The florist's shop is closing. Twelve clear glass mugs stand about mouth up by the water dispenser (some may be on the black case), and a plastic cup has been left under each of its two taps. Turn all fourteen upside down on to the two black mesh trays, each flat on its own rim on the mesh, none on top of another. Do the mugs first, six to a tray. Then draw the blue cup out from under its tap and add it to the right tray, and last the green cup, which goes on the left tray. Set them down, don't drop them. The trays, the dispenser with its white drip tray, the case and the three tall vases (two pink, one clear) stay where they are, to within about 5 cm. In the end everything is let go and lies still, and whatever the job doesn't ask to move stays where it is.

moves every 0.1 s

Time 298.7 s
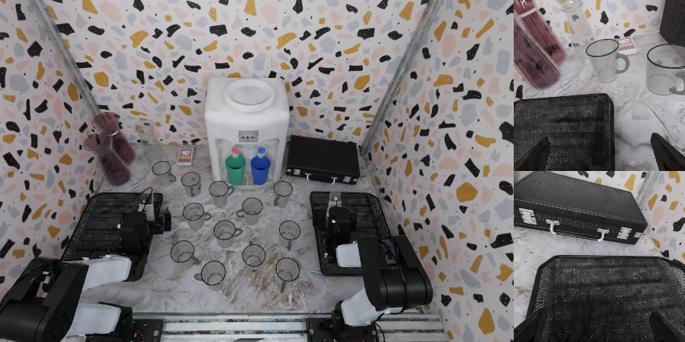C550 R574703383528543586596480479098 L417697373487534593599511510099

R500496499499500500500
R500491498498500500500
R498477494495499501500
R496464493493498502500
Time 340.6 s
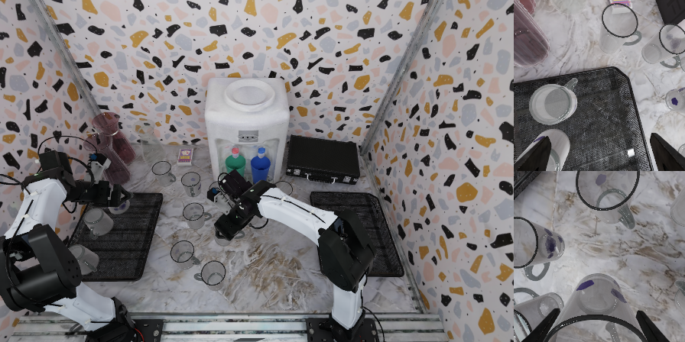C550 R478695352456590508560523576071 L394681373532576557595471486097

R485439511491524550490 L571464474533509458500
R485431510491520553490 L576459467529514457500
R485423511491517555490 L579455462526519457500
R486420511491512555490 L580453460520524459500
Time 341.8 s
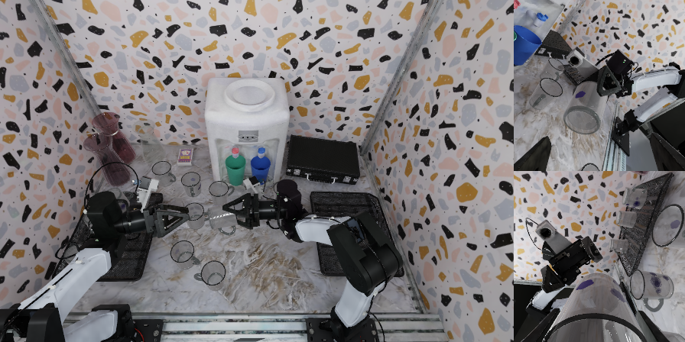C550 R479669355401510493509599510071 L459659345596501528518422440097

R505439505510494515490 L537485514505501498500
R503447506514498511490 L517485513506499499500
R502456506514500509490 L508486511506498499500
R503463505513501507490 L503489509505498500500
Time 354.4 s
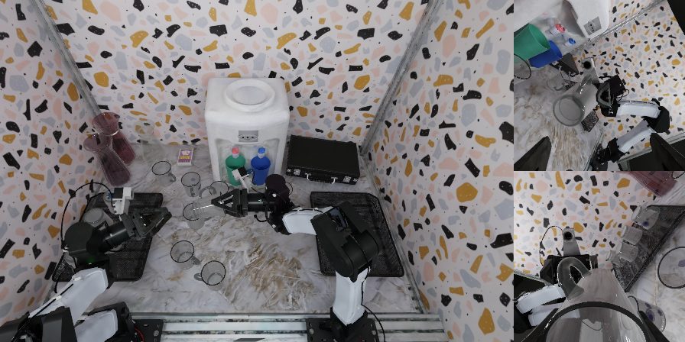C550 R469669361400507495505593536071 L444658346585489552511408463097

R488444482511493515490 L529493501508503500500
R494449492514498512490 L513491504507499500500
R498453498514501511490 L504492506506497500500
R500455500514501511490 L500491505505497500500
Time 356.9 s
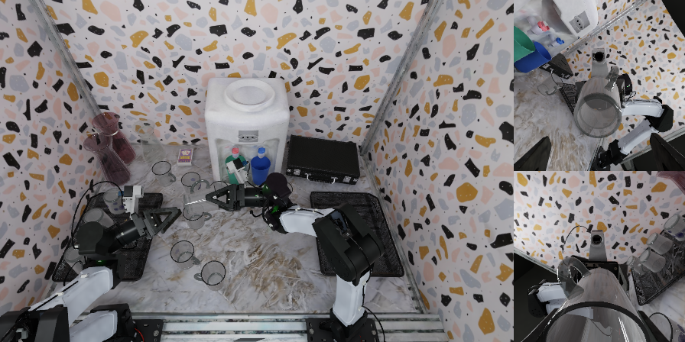C550 R466654356401495489490589545071 L451656346586485549510411456097

L511498519499496500500
L518497524500496500500
L520499526499495500500
L517502520499497501500
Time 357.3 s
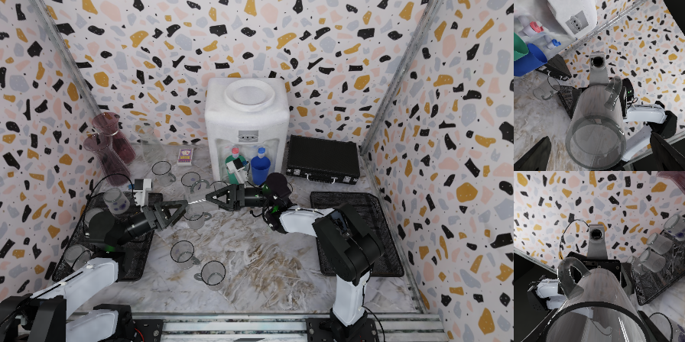C550 R466654356401495489490589545071 L458654351586485549509411456097

L514502513499498501500
L508502508500499501485
L505503504499500501485
L502504503499500501460
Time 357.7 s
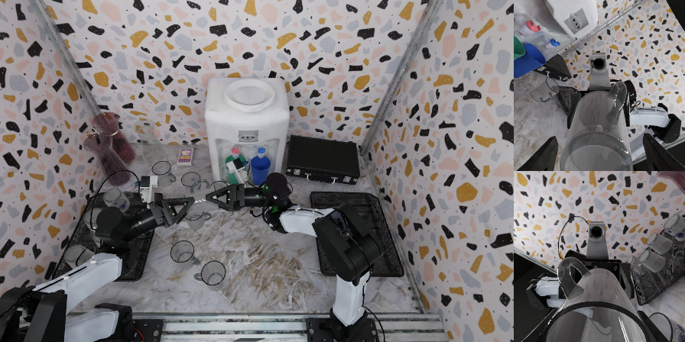C550 R466654356401495489490589545071 L460654353586485549509411456083

L501503502500500501461
L501503502500500501476
R500502500 L501502501501500501484
R500503500 L501502501501500501484
R500502500 L501502501501500500484
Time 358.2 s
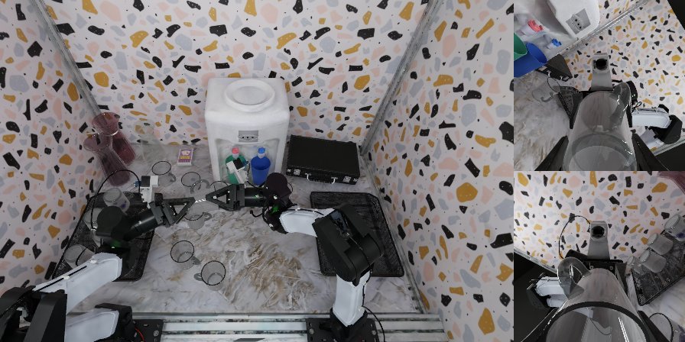C550 R467654356401495489490589545071 L460654353586486549510410457061

R501502500499500500529 L501502501
R501502500499500500529 L501502500
R510502499499498500521 L495501493501501500490
R520505498498497499500 L488497486502503500490
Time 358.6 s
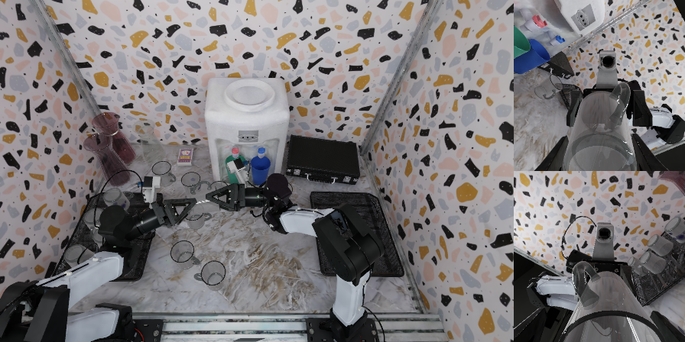C550 R467654355401494489489588546098 L460656353586488549510410459061

R541507505492504496500 L476497487501500501490
R558505513486512494500 L466497492499497502490
R560503522480524489500 L459499518495486509490
R551506527474533484500 L455504542491477514490
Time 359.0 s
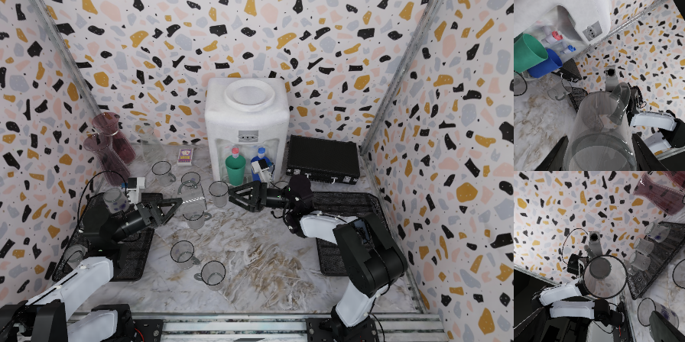C550 R482654360400497502498592539098 L451656353584490554516410460061

R542513527471536478500 L453504556488473522490
R540525525469536473500 L448506561486471527490
R544535526468536467500 L442517556482473532490
R549536528469536464500 L438527550478476536490
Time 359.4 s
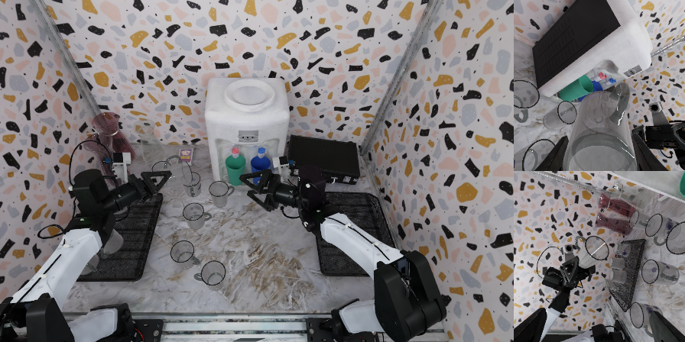C550 R494652369410522537528595511098 L436653375562518576550416479061

R553537525471535459500 L436532539474481538490
R557539521472534455500 L436532531472486540490
R558544518472532451500 L439529520471492541490
R558550517472529448500 L442527512470496540490
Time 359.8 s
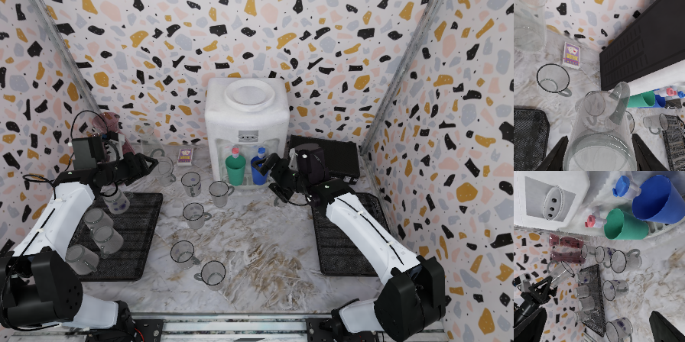C550 R508654381442559556559578479098 L418660390536558573580440508061

R554558513472525445500 L447525498467502539490
R551557508472521444500 L450523488465505537490
R547553505474516444500 L456521474462510535490
R545548504475512444500 L462520462459513533490
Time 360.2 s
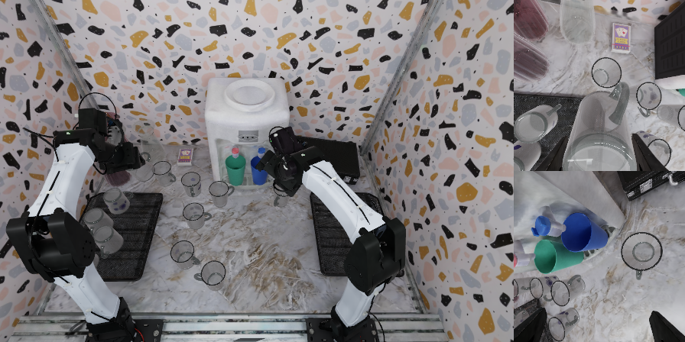C550 R518669391490587548580536452098 L404665394511586550596478516061

R538556507479507454500 L473527464465513525490
R532563511482503463500 L483535470473511517490
R525558505485501478500 L496536476482507507490
R516546504489500489500 L502532485490502500490
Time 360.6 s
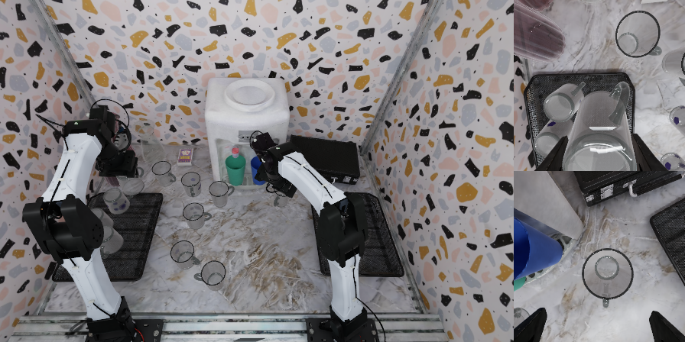C550 R524686395519592535584503446098 L399673389500596529600498508061

R511524500494500496500 L503521491495500498490
R510513499496501497500 L503510496
R509511497495501497500
R508509496495501497500
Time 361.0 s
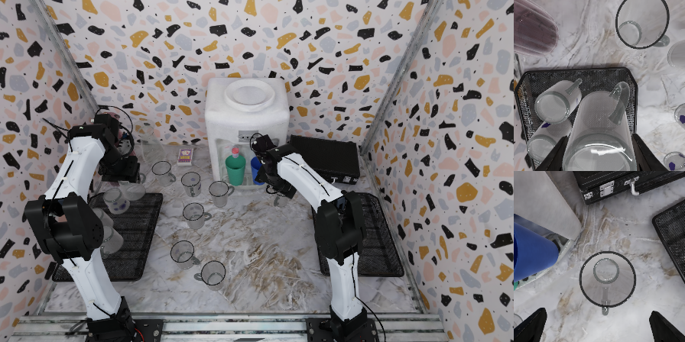C550 R524690396520592534585501447098 L399678387500597525600498507061

R508509496495501497500 L502499497
R508509496495501497500 L502500496
R508509496495501497500 L502500496
R506507496496500498500 L502499496
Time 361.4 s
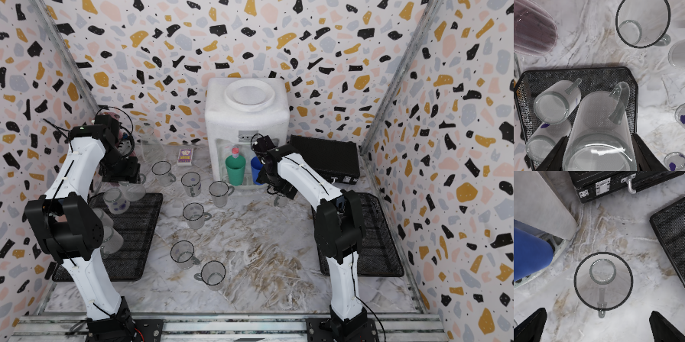C550 R526692395522592531584498446098 L399679387501597524600498506061

R504503496 L502497497
R501500498 L501496498
L501495499
L500495499
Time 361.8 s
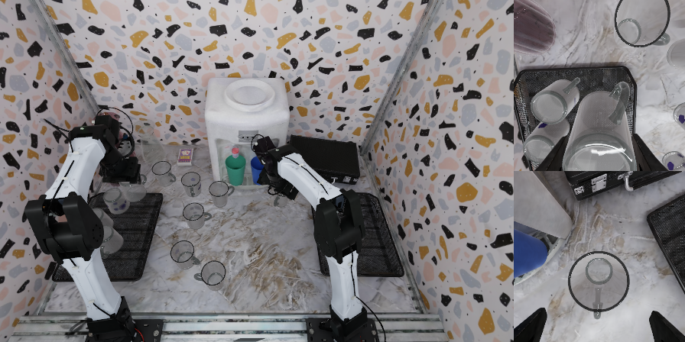C550 R526693395523593530585497447098 L400679387501597524600497507061

L500495499
L500496499
L500498499
hold
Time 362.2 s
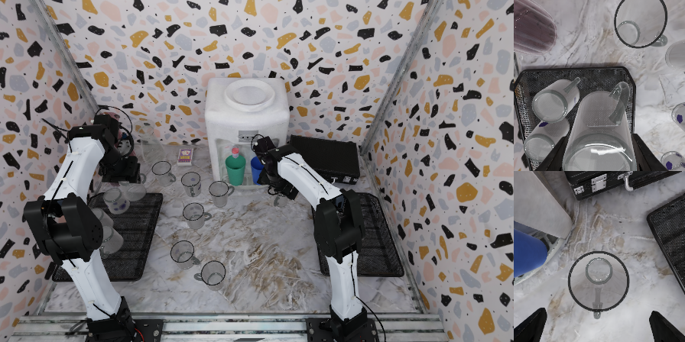C550 R526693395523593530585497447098 L400678386501597525600497508061

hold
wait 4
R501508505 L499510503
R503516511501500501500 L499521506502500500490
R506527516 L499536507
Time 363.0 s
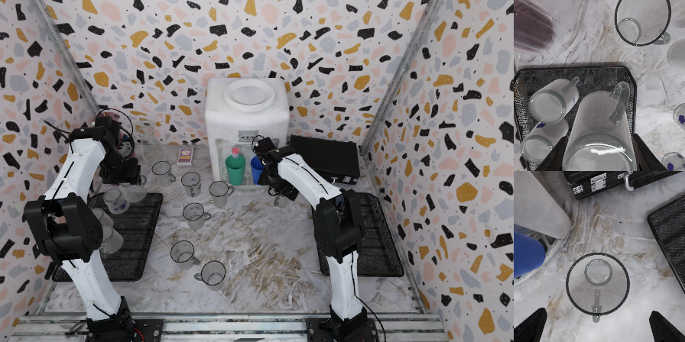C550 R527694396523593530585497447098 L400682386502597524600496508061

R507537520 L499545509503500501490
R506539518 L498544511504500501490
R503538516 L498540513505500501490
R500527512 L498530512506500501490
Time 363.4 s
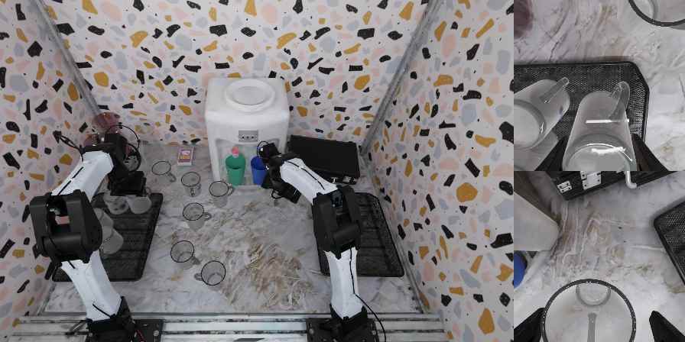C550 R531704399523593529584496446098 L400696385502598522600496508061

R499519510 L498525511505500501490
R498514508 L498519508503500501490
R499512505500500501500 L498515507
R499510504 L498512505
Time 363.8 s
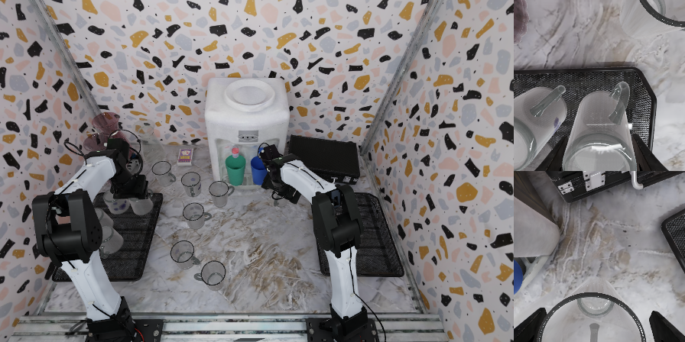C550 R531706401522592531584497447098 L400700386501597524600497508061

R499510503 L499512503
R499510502499500500460 L499510502500500500518
R499509502499500500460 L499509502500500500518
R499509502499500500473 L499508502500500500514
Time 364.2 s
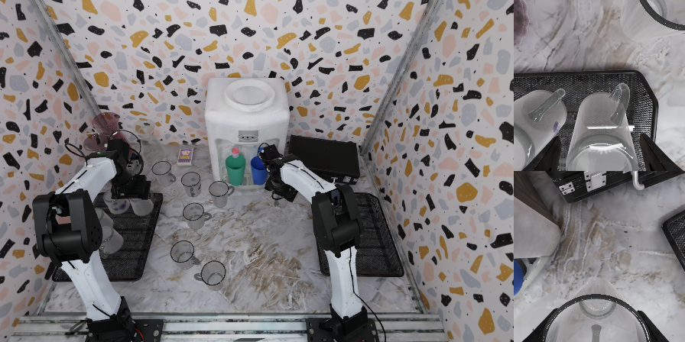C550 R531707401522592531585498447070 L400701387501597526600497508077

R499509501498500500483 L499509500
R499509501498500500483 L499509498
R499509501499500500483 L500509498
R500494500 L500496496
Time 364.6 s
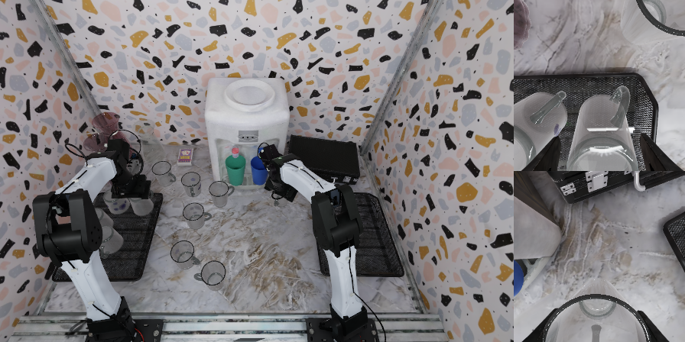C550 R531707401523592531585497447070 L400701387501596527600497508077

R500479499501501501490 L501483494
R497457497502500505490 L506458498505496493521
R495436494505500509490 L512434504514491486521
R479429500514497524490 L520425512527487474511
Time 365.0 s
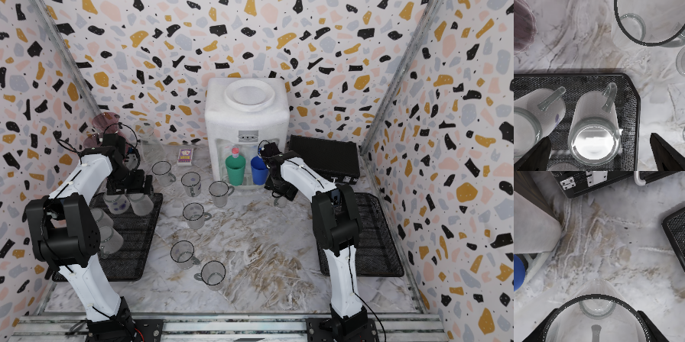C550 R530704400519594528585498448070 L403690388507594534599489511097

R463426507525495538490 L525427519537484464500
R455428502530493547490 L528439509538486457500
R450431500532491550490 L532447500536490454500
R445430495532488552490 L538444488534497453500
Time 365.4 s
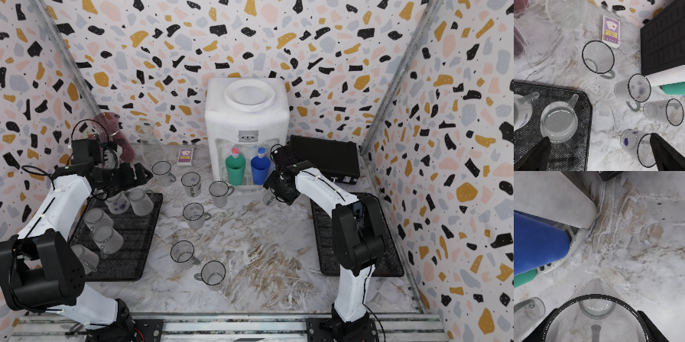C550 R521698394484590540581535453070 L410673385530569566584449516097

R440424490532486553490 L541435479535503453500
R435414486532482553490 L545430466534510455500
R431403483533480553490 L547430455532516457500
R427398482533477552490 L549441446528523462500
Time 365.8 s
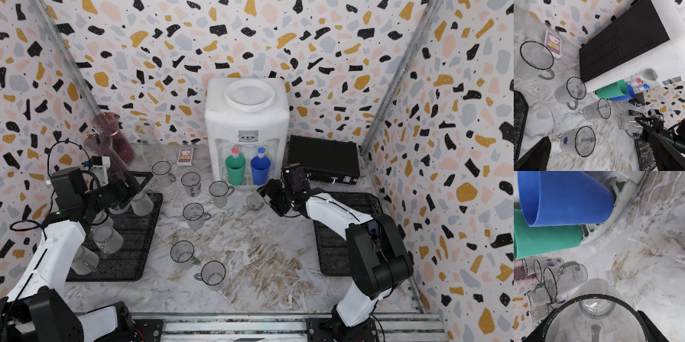C550 R510694387451573547565567464070 L420659373551533579558418497097

R423397476532474550490 L549451439524528466500
R422398470531470548490 L544467439520529474500
R426398465531468547490 L540478441518529481500
R435401457531465545490 L536488447516526489500
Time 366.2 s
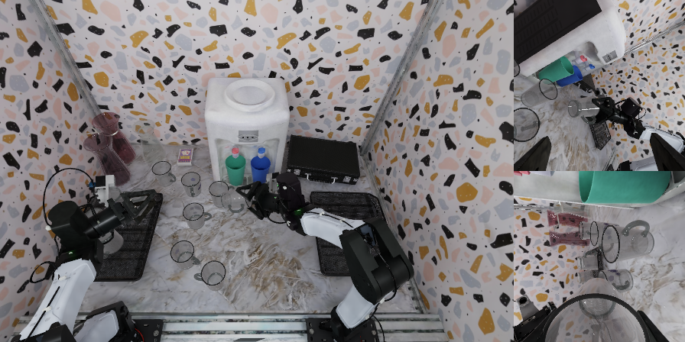C550 R487679377416537539535593488070 L434653353576496565521407470097

R443409449531463542490 L534495450516523493500
R450417445528467535490 L535501472514515497500
R454421445526473530490 L536506493511507499500
R465426456523482523490 L533503503508504500500
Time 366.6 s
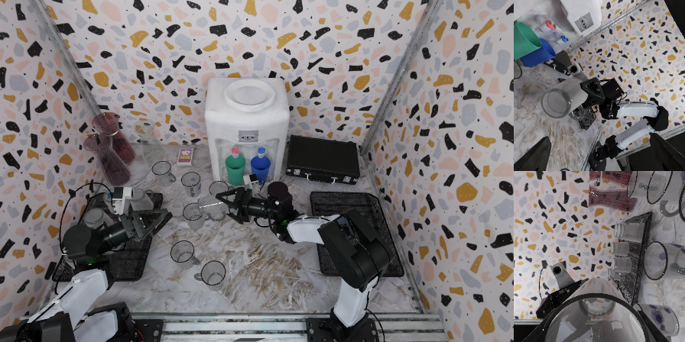C550 R471670364402510516511599505070 L447655343587487548509409459097

R474434468519490517490 L523503509505500500500
R487443482516496513490 L510502511503497500500
R494448491514499512490 L502501511502496500500
R497448495514500512490 L498501510502495500500
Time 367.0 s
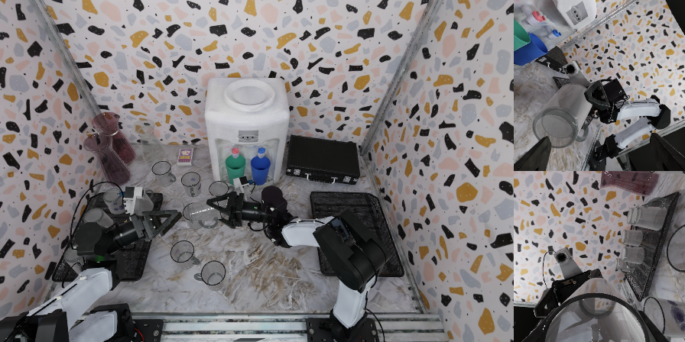C550 R467668358401506510507599508070 L451656344588486546508410457097

R498448496514500512490 L498501509502496500500
R498448495514500511490 L498501508502497500500
R498449495514499511490 L499501507502497501500
R498451495513499511490 L499499505502498501500
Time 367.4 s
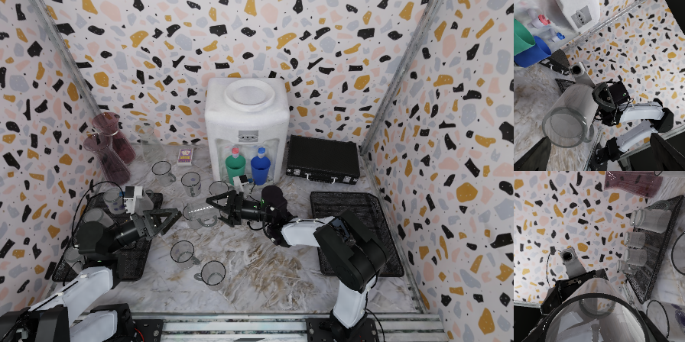C550 R466665358401503510505599511070 L451657345587486548509410458097

R499456494512499510490 L499498503
R501468495509500507490 L499498502
R501484497504500504490 L500498501
L500498501
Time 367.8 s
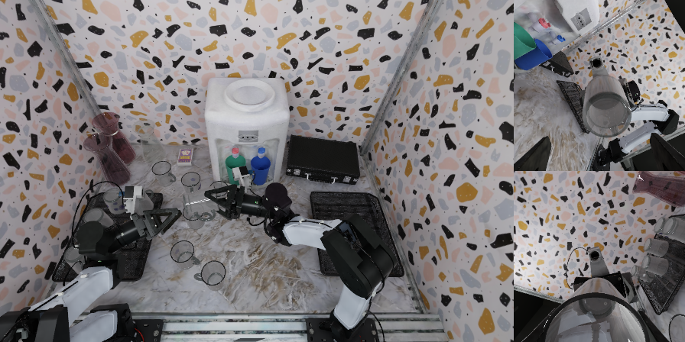C550 R466653356401493509496597522070 L451657346586486549510411456097

R500507502 L500498501
R499508503498501498490
R499508503
R499508503
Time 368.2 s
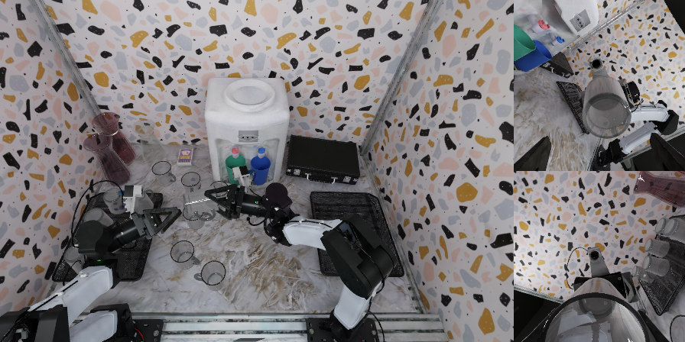C550 R466653357401493510495597522070 L451656346586486549510411456097

R499508502
R499508502
R499508501
R499507501
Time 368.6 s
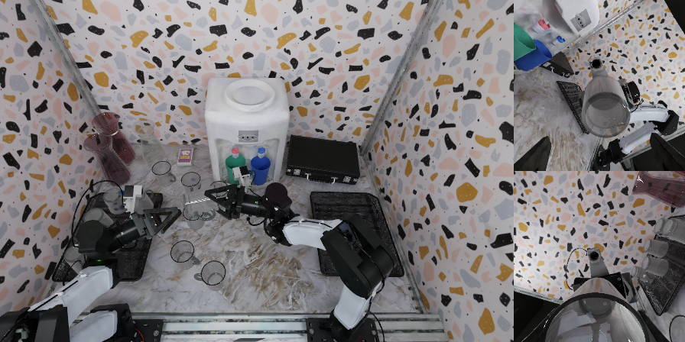C550 R466653357401494510496598521070 L451656346586486549510411456097

R500506501
R500505500
R500503500
hold
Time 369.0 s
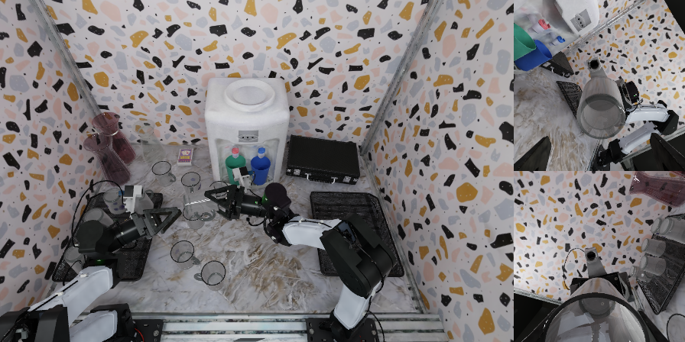C550 R466654357401495510497598520070 L451656346586486549510411456097

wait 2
L506498508500498500500
L512497516500495499500
L519496521500495500500
L520497523500494500500
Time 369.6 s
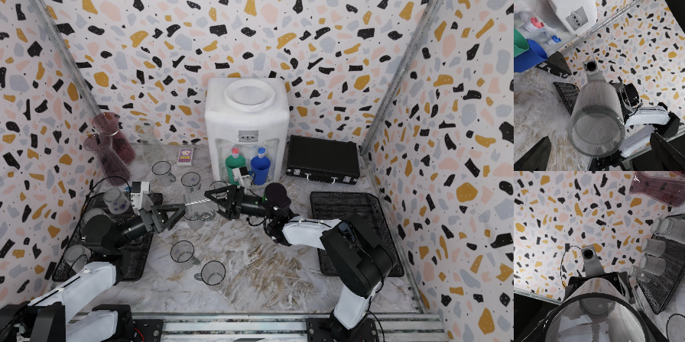C550 R466654357401495510497598521070 L455655348587485548509411456097

L516498519500495500500
L513500513500497500500
L507502508500498500485
L504501504500499501484
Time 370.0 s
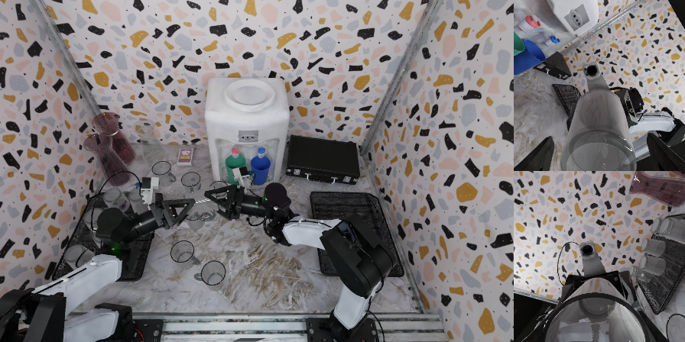C550 R466654357401495510497598521070 L461654352586486548509410457087

L501500502501499501460
L500499502501499501461
L500500501501499500477
L500499501501499500483
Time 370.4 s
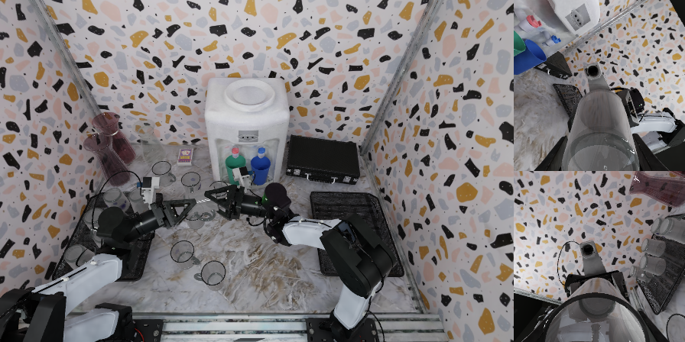C550 R466654357401495510497598521070 L461654352586486549510410457061

L499499501501499500483
L499499501501499500483
R501501500500499500529 L500500501
R501501499500499500529 L500499501
R507502498499499500522 L493500494501501500490
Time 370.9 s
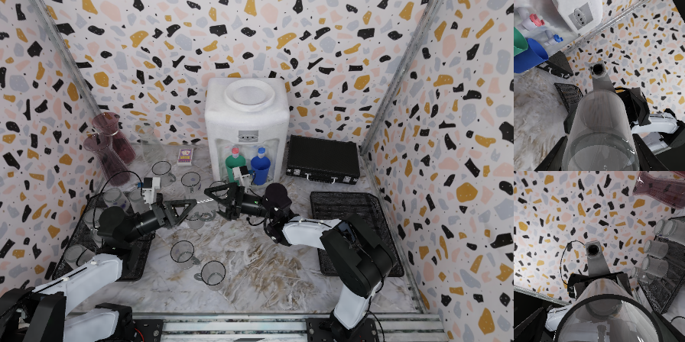C550 R466653357401493510495597523097 L461655352586488549510409459061

R512506496498498499500 L487499486502504500490
R529511493499498497500 L474501489501499502490
R545512489501497495500 L464502495499495504490
R555516491512502488500 L456506517495483512490
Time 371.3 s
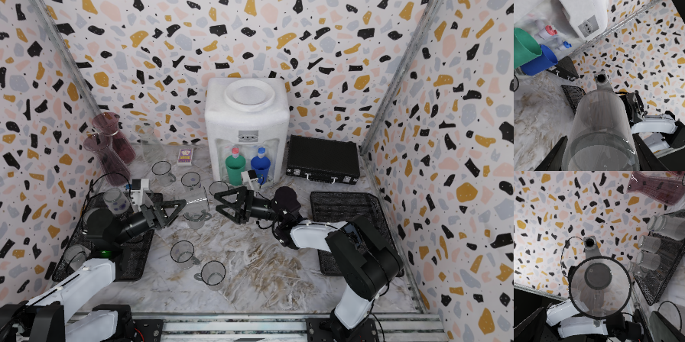C550 R475657356401496510498597523098 L452656352583490555516410460061

R555520492524506481500 L452514537490474520490
R550526493529509475500 L448517544486472528490
R547535495529510472500 L442521542484472534490
R547539496527511469500 L435530531479476539490
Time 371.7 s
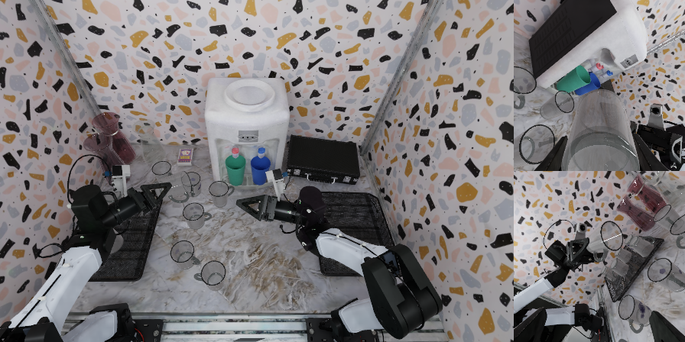C550 R492657355403507523518583553098 L437656367563515576548415477061

R549541497525512468500 L432538522474480543490
R552535496525513467500 L431541510469486545490
R553529495524513467500 L432538500466491547490
R554523495524513467500 L437531487463499546490
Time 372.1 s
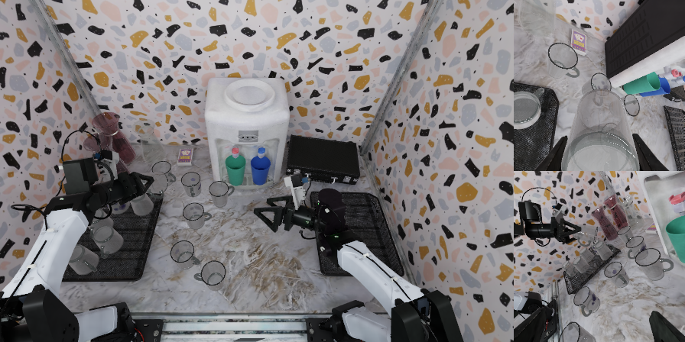C550 R507660355412520542546553571098 L417664375533559574582443509061

R554518494523513467500 L442525477461504545490
R555514493523512468500 L450518463458511541490
R555509492523511469500 L457513451455515537490
R548507490517507477500 L472517454461515527490
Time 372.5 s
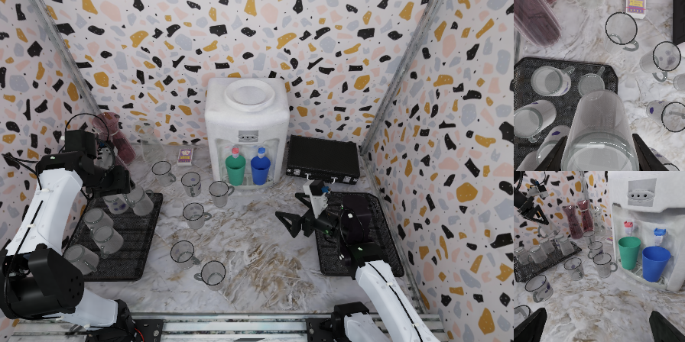C550 R525658356427525564568513572098 L401668371505589544598487516061

R540505487511502484500 L484523461468514518490
R528507490502500491500 L498530472480509507490
R519508493497500496500 L505530485489504499490
R507506493495499499500 L506521492496501497490
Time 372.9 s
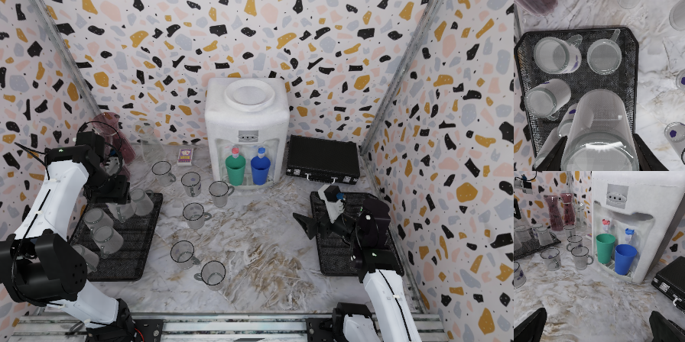C550 R536658356435527571573499568098 L399675364499597525600499508061

R501505493495498501500 L506512496498500497490
R499504493495498501500 L504503499
R499503494495498501500 L504501499
R499503494495498501500 L504501498
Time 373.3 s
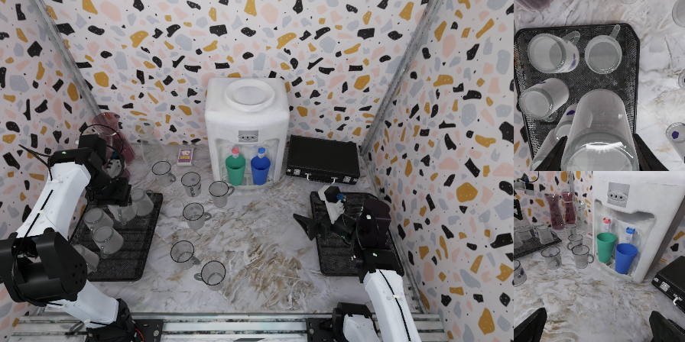C550 R536659356434527570573499569098 L400677365499597525600499508061

R499503494495498502500 L504501497
R499503495495499502500 L504502497
R499504496496499501500 L503502497
R499502497 L503501497
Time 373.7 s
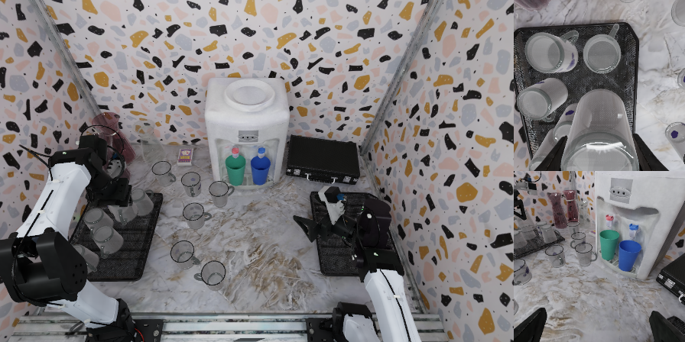C550 R536659354433529568572502570098 L400677364500597524600498507061

L502500498
L501499498
L501500498
L500500498
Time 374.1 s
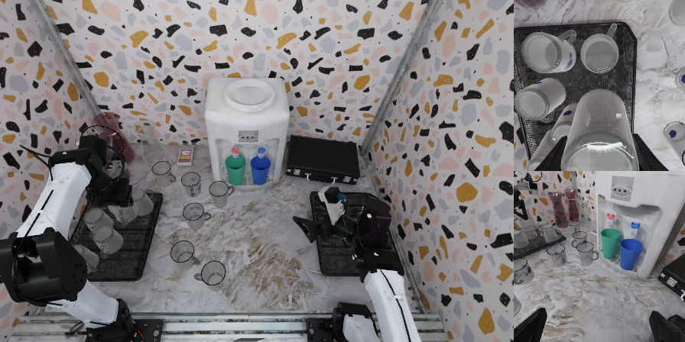C550 R536660354433530568571503570098 L401678364501597524600497507061

hold
hold
L500498499
L500498499
hold
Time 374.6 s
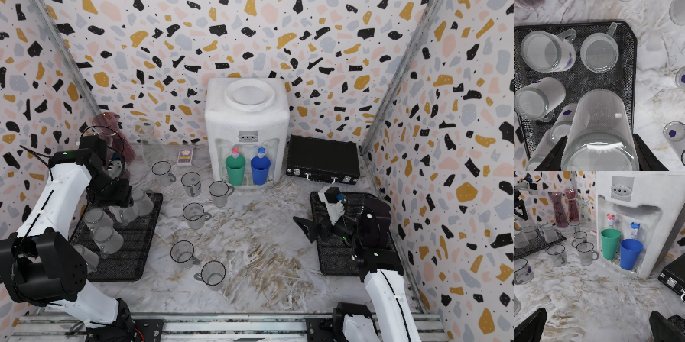C550 R536660354433530568571503570098 L401678364501597524600497508061

hold
hold
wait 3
L499510503502500500490
L499521505
